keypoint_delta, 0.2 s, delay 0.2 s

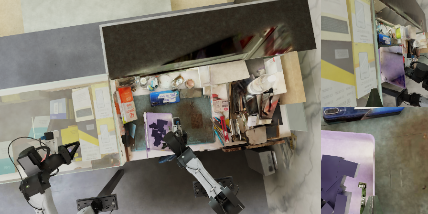R 66 1242 -65, -14 86 48, 99 12 9, 3. L -353 1017 -111, 58 61 54, 70 -71 4, 0. Camera 1298, 0 100 4, 100 0 0

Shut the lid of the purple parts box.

R500498502503499502494498501 L500500500500500500500500500
